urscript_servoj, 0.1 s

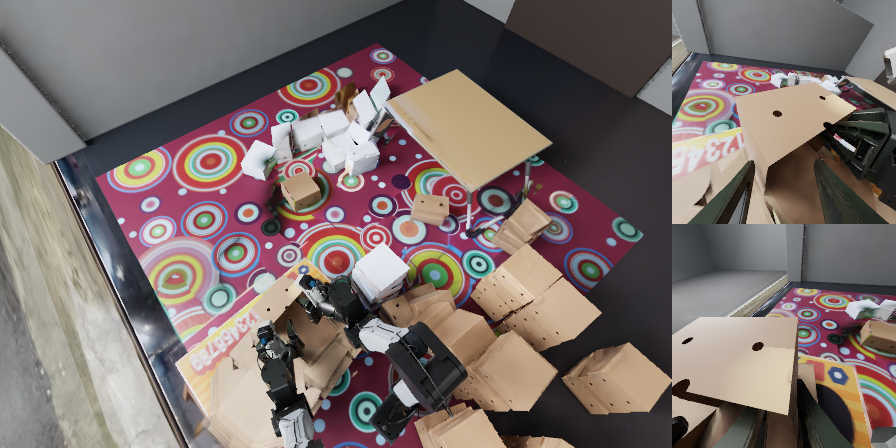R joints -8 88 26 40 -22 -5, 395 -133 303, 90 26 -35, 25 -97 -6, 28. L joints -21 91 25 50 14 -10, 365 -35 307, 79 -55 -28, -50 -83 23, 62. Camera 85 36 1260, 35 -37 -86, -72 -69 0
servoj([-0.1329, 1.5300, 0.4479, 0.6963, -0.3755, -0.0819]) # right
rq_move(177) # right
servoj([-0.3607, 1.5901, 0.4300, 0.8653, 0.2462, -0.1677]) # left
rq_move(84) # left

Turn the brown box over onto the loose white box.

servoj([-0.1276, 1.5219, 0.4509, 0.6858, -0.3985, -0.0817]) # right
rq_move(181) # right
servoj([-0.3669, 1.5813, 0.4323, 0.8543, 0.2657, -0.1617]) # left
rq_move(85) # left
